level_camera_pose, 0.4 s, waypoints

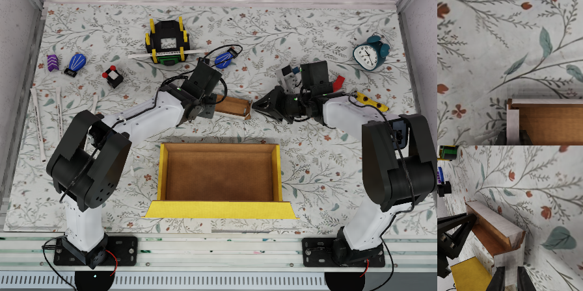R 114 826 383, -77 61 21, 60 79 -11, 14. L -45 844 409, 9 88 47, 98 1 -21, 9. Camera 867, 1 95 31, 100 -1 0
R528707346423561521560579489014 L489711352509588547598501479009

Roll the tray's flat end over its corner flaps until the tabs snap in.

R525708346427565520564576485025 L489711352508589546598502480001
